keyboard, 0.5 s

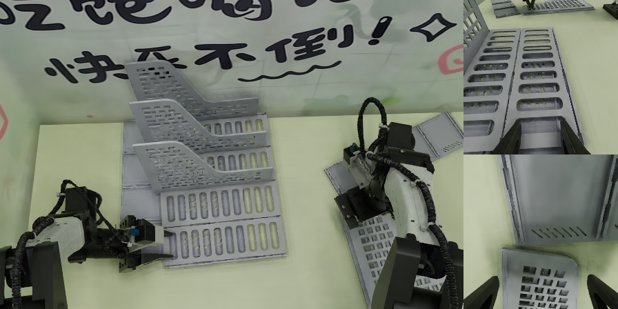R 276 1019 278, -1 100 -2, 93 1 38, 93. L -131 1025 205, 90 44 6, 6 1 -100, 40. Camera 1050, 0 93 36, 100 0 0

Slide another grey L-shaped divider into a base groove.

R> a1 f13 s1
